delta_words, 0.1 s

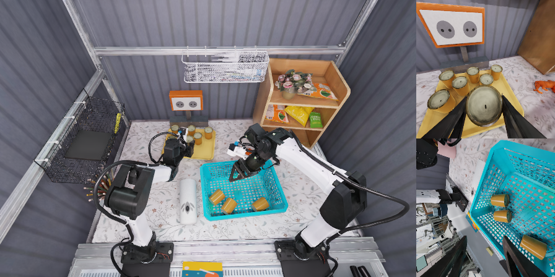R 103 672 348, -59 77 -24, 63 63 46, 59. L -107 735 592, 31 30 90, 95 -4 -32, 52. Camera 873, -1 77 63, 100 1 0

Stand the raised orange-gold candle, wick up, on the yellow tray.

R right 6 down 20 near 8 tipnear 5 cw 8 tipright 8 close 1 L left 14 down 22 away 27 ccw 4 tipleft 2 close 41
